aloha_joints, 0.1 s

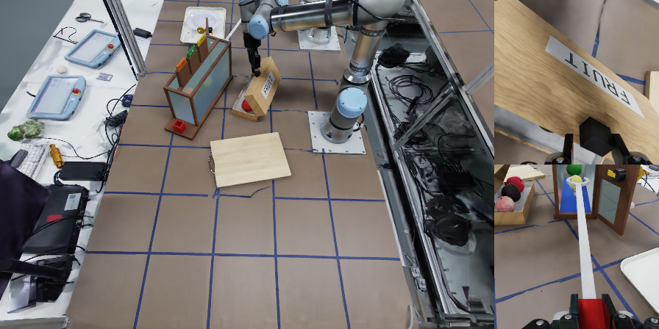R joints 36 -88 126 -89 -42 -140, 435 -405 156, 34 78 -53, 92 -38 3, 25. L joints -110 -98 -103 -85 106 -216, 404 168 184, -15 35 -92, -23 89 38, 37. Camera 457 1128 1017, -2 -49 -87, -100 -2 4
[-1.916, -1.702, -1.800, -1.477, 1.857, -3.774, 0.43, 0.633, -1.540, 2.197, -1.556, -0.736, -2.445, 0.28]

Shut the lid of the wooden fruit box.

[-2.017, -1.923, -1.681, -1.466, 2.059, -3.735, 0.43, 0.633, -1.540, 2.197, -1.556, -0.736, -2.445, 0.01]
